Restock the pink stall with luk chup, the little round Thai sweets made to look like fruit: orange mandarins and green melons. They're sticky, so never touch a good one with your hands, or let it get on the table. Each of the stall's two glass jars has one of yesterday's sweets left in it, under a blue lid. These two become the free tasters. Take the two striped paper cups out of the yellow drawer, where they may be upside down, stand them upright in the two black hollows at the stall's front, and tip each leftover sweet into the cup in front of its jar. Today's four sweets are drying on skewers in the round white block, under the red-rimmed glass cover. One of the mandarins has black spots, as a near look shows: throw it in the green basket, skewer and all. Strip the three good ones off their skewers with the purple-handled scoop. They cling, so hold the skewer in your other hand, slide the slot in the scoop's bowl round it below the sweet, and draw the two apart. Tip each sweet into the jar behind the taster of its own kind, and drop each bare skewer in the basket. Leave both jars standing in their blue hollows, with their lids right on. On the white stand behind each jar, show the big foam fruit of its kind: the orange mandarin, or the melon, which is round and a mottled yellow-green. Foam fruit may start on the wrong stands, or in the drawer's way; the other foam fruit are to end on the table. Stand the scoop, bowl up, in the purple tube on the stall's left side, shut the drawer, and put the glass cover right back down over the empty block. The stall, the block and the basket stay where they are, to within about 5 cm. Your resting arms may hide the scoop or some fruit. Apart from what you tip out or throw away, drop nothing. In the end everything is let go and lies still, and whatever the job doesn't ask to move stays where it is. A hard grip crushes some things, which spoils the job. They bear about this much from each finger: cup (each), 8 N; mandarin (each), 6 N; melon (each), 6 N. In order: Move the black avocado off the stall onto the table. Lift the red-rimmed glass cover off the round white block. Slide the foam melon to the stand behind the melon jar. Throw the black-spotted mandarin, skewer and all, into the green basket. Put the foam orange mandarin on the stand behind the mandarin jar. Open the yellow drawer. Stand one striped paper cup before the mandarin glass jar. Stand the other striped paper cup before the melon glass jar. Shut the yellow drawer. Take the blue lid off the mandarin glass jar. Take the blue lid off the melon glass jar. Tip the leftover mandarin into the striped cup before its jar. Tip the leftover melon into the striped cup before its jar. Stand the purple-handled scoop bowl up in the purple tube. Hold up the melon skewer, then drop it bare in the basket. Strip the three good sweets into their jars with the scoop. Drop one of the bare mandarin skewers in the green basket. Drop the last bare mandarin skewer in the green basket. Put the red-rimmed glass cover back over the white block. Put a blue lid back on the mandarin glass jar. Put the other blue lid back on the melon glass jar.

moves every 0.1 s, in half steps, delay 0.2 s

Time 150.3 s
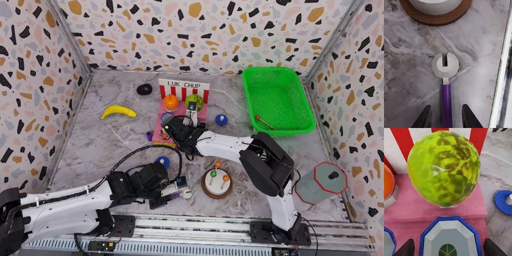C558 R504690376516552584598501480070 L486701303553584512520501402031

hold
hold
hold
hold
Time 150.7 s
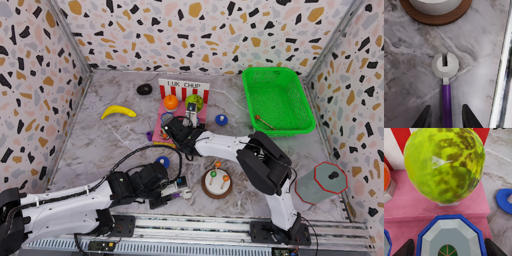C558 R504692377517552584598500481070 L486701303553584512520501402031

R500500500500500500494 L490508497497498514500
R500500500500500500494 L482512495494498524500
R500500500500500500488 L478516497494496528500
R500500500500500500488 L472518498493496539500
R500500500500500500488 L470520496493494547500
